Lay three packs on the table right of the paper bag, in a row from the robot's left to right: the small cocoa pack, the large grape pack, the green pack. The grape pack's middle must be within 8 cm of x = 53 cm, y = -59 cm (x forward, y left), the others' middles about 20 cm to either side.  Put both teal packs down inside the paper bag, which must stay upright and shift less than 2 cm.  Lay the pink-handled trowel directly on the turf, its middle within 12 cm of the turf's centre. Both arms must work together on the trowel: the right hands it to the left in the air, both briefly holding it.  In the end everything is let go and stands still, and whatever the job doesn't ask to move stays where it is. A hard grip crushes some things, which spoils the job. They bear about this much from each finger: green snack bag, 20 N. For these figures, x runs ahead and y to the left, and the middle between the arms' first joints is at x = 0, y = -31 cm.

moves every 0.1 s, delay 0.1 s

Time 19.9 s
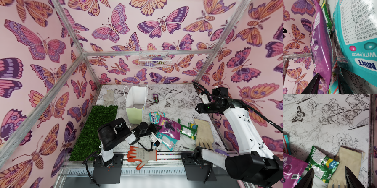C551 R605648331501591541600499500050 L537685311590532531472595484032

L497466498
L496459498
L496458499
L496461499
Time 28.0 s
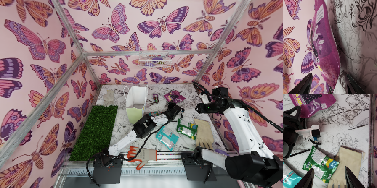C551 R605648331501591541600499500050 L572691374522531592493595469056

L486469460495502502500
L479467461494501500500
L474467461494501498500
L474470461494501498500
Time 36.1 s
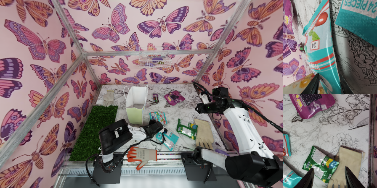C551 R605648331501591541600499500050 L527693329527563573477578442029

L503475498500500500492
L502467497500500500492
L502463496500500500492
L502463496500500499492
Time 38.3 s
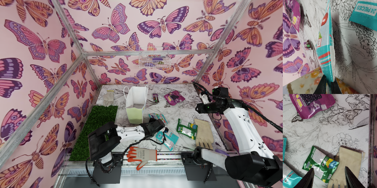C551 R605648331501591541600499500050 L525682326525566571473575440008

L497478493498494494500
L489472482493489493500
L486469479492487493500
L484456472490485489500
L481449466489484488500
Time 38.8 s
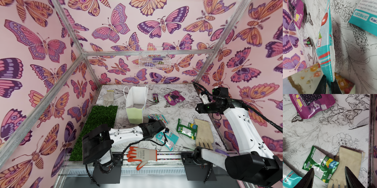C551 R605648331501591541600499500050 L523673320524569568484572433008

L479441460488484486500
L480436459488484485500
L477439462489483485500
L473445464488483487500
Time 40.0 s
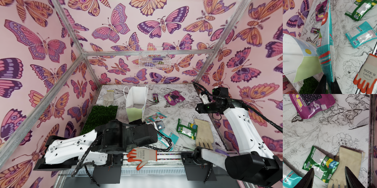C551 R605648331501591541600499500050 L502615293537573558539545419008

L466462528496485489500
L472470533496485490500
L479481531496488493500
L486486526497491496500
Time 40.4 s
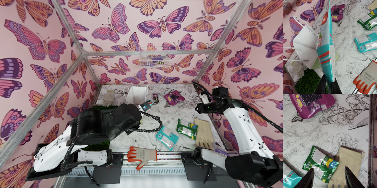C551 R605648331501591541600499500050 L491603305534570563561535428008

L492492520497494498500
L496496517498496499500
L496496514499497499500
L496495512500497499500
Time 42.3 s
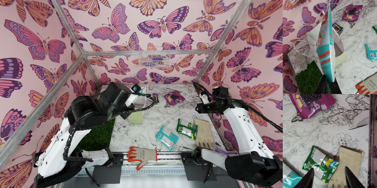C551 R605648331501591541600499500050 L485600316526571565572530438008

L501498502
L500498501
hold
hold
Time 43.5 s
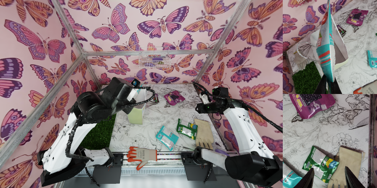C551 R605648331501591541600499500050 L486601325522571567583523449008

L513523535489478485500
L509518523492484488500
L507523518489485489500
L507528516487484490500
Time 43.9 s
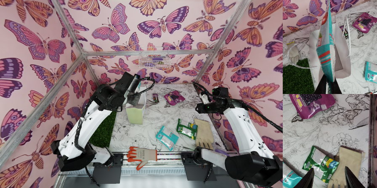C551 R605648331501591541600499500050 L489607335517575564593509463008

L505528513488486492500
L507537512485487494500
L506540509483488493500
L503536506485490495500
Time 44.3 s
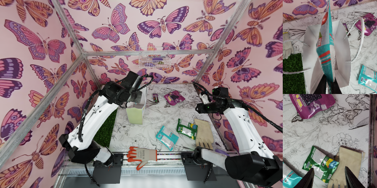C551 R605648331501591541600499500050 L491615340515581556597499475008

L503541504483491496500
L505543501483492497500
L504546500481493497500
L503549500480493497500
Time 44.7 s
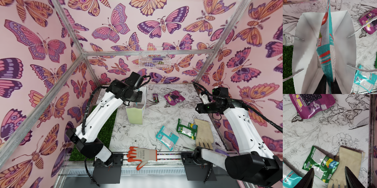C551 R605648331501591541600499500050 L491626342514588545598492484008

L503549502481493497500
L503548502483493497500
L504547503485494497500
L505547504486494498500
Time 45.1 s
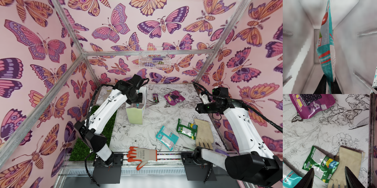C551 R605648331501591541600499500050 L492639344514594532599488492008

L505547504487493497500
L505547504488493497500
L504546502490493497500
L504541500491493497500
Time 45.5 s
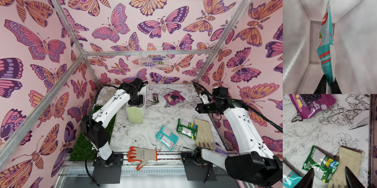C551 R605648331501591541600499500050 L493651347515596523599484499008

L503535499493494498500
L501529496493495499500
L498526494492496501500
L496525491492497502500
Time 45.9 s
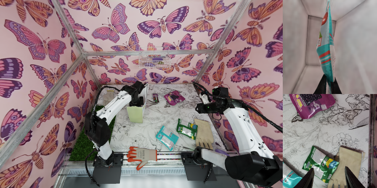C551 R605648331501591541600499500050 L494658348517596521598482503008

L495524490491497502500
L495524488491497503500
L495522488491497503500
L494523487491498503500
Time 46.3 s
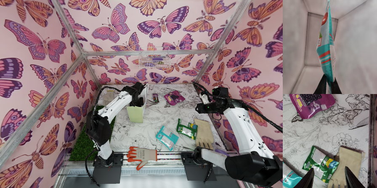C551 R605648331501591541600499500050 L494661348516597519598482505008

L494523486491498503500
L494520487492498503500
L495517488493498503500
L495514489493498502500
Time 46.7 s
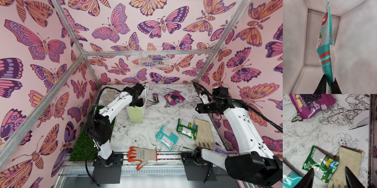C551 R605648331501591541600499500050 L494664348516597518598483506008

L495514489493498502500
L495514488493498503500
L495514488493499503500
L495514488493499503500
L495514488493499503500
L495514488493499503500
L495513488493499503500
L495512488494499503500
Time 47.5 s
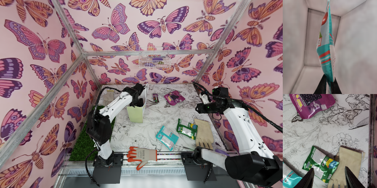C551 R605648331501591541600499500050 L493665347515597516598483507008

L496508491495499502500
L497505492496499501500
L498503493497499501500
L498503494497499501500
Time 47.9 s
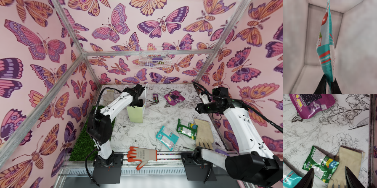C551 R605648331501591541600499500050 L493666347515598515598484507008

L497503494497499501500
L497503494
L497503494
L497503494
L497503494
L498503495
L498502496
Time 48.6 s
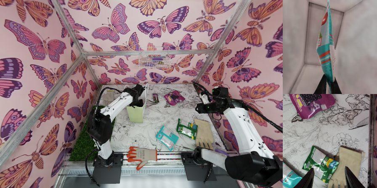C551 R605648331501591541600499500050 L493667346514598514598484508008

L499501497
L499501498
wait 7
L498500497499501502518
L496501495498501503518
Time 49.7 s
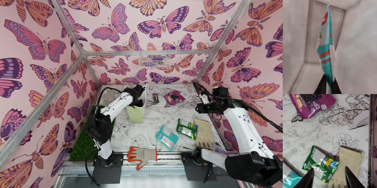C551 R605648331501591541600499500050 L492667345514598512599485508014

L493486492500504505511
L490472490502507506500
L491456495506508506500
L493443500511509505500
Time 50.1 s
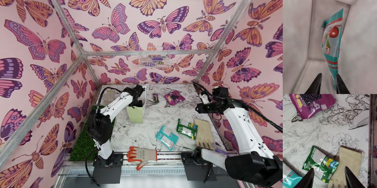C551 R605648331501591541600499500050 L490664343510599510599489507025

L495437501516509504500
L495437499518509504500
L494438498520509505500
L493439499521509506500
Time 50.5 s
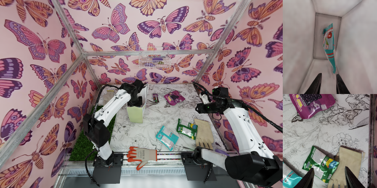C551 R605648331501591541600499500050 L490648344510597523600491498025

L494437498523511507500
L494435499525512507500
L496438497525513506500
L497441496524513505500
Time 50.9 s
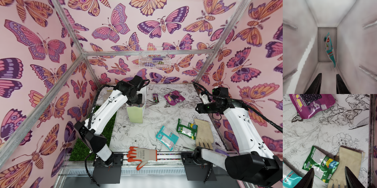C551 R605648331501591541600499500050 L490632343509591540599497486025

L497448495521512504500
L499452496519511504500
L498459496516509503500
L499463496514508502500
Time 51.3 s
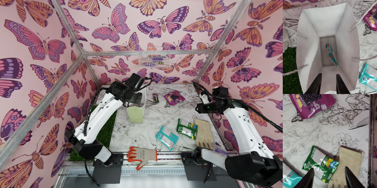C551 R605648331501591541600499500050 L490621340511585552597503475025

L498469496512506501500
L498472496511505500500
L498476497509503500500
L499479499508502499500
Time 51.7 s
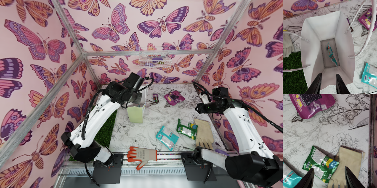C551 R605648331501591541600499500050 L490618339512582555596505471025

L499482500507501499500
L499483501507501499500
L499483501507501499500
L499483501507501499500
L500483500507501499500
L500483500507501499500
L500484501506501498500
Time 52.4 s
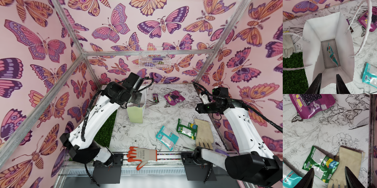C551 R605648331501591541600499500050 L489617338512582556595506471025

L500485502505501498500
L500486502505501498500
L501487502505501498500
L501489501504501499500
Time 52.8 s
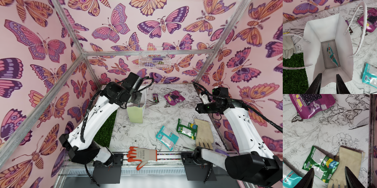C551 R605648331501591541600499500050 L489616338513581557595506470025

L500489502504501499500
L500489502504501499500
L500489502504501499500
L501489501504501499500
L500489501504500498500
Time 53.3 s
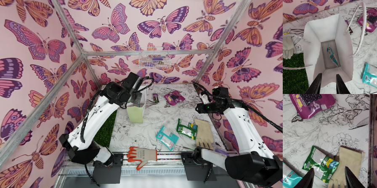C551 R605648331501591541600499500050 L489616338513581557595506470025

L500489501504500498500
L500490502504500498500
L500490501504500498500
L500490502504500499500
L494486483506498499500
L487482464508496500500
L495485462513503502500
L504490471517509504500
L514506483518514510505
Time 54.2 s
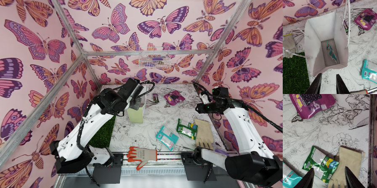C551 R605648331501591541600499500050 L488612326515576563593510465025

L523516489519519514505
L530524486521523516506
L531525483523526516500
L535527480525528514506
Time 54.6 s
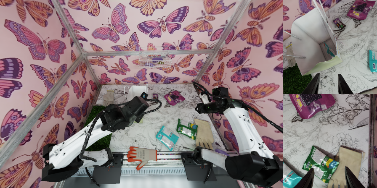C551 R605648331501591541600499500050 L496625317519570568577532445033

L538529480525530514500
L541533480525530513506
L542535481524530513500
L542535481524530512506
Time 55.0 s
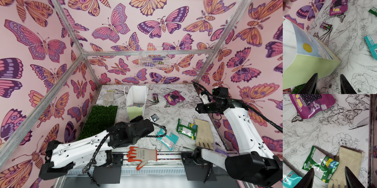C551 R605648331501591541600499500050 L506642307531563571545556431040

L542533481524530511500
L542532480525530510500
L542532479525530510500
L541536479524529510500
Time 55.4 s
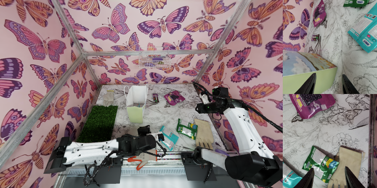C551 R605648331501591541600499500050 L515660299544556570510574434044

L539537478522528510500
L534531481519524508500
L531526484516521506500
L527519488512517502500
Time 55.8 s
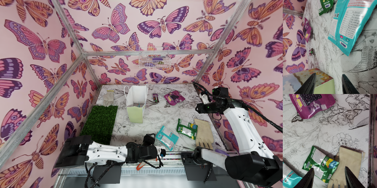C551 R605648331501591541600499500050 L522677292552554566479583449044

L524518489509514501500
L519517490506512501500
L515517491504510502500
L509516493502507503500
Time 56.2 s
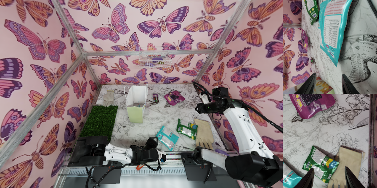C551 R605648331501591541600499500050 L526685290556553564467585458044

L505516493501505504500
L504510494501504502500
L504505495500503500500
L504500497500502498500
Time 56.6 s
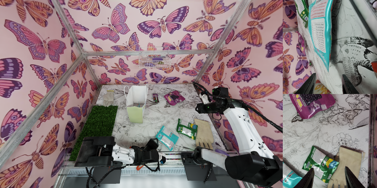C551 R605648331501591541600499500050 L526689289555555563462583460044

L504500497
L504500497
L503501497
L503501497
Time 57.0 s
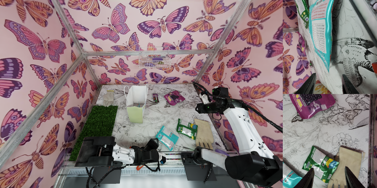C551 R605648331501591541600499500050 L526689289555555563462584461044

L503501497
L503501497
L503501497
L503501497
L503501497
L503501497
L502501497
L501501498
hold
